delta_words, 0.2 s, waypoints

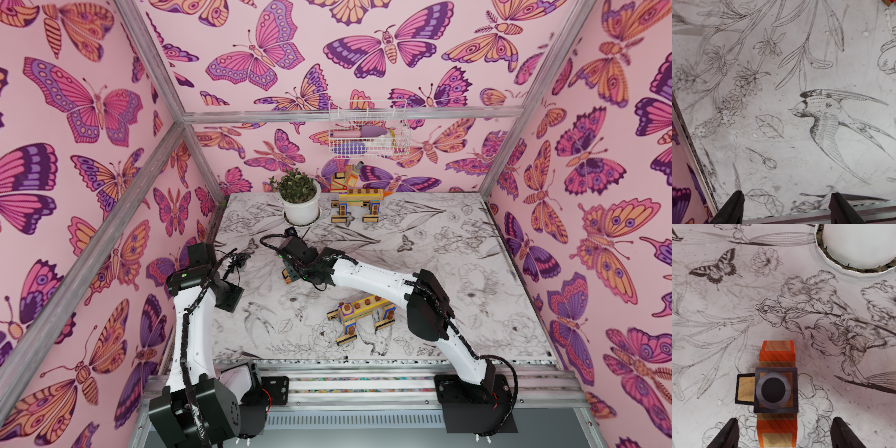R -132 770 460, -34 73 59, 87 1 49, 53. L -317 756 331, -8 96 28, 93 17 -31, 49. Camera 908, -1 79 62, 100 2 0

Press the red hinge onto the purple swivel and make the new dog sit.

R left 7 down 7 away 2 tipaway 2 open 1 L left 4 down 7 near 8 tipnear 2 tipleft 1 open 1
